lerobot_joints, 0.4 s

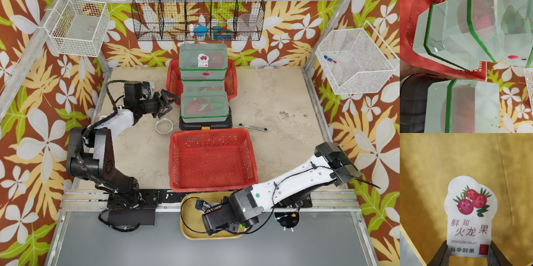R joints 111 84 59 -58 6 37, -78 -50 93, 6 13 -99, 96 -28 2, 38. L joints -5 86 48 0 47 -48, 371 150 164, 47 -77 -43, 4 -47 88, 73. Camera -185 27 887, 49 1 -87, 0 -100 -1
{"right_j1.pos": 110.9, "right_j2.pos": 84.3, "right_j3.pos": 58.8, "right_j4.pos": -58.4, "right_j5.pos": 6.3, "right_j6.pos": 36.7, "right_grip.pos": 41, "left_j1.pos": -5.0, "left_j2.pos": 86.1, "left_j3.pos": 48.5, "left_j4.pos": -0.3, "left_j5.pos": 46.5, "left_j6.pos": -48.2, "left_grip.pos": 79}

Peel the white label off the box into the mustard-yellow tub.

{"right_j1.pos": 110.1, "right_j2.pos": 88.5, "right_j3.pos": 49.6, "right_j4.pos": -43.4, "right_j5.pos": 6.3, "right_j6.pos": 36.5, "right_grip.pos": 36, "left_j1.pos": -4.8, "left_j2.pos": 83.7, "left_j3.pos": 54.7, "left_j4.pos": -12.7, "left_j5.pos": 42.9, "left_j6.pos": -41.7, "left_grip.pos": 83}
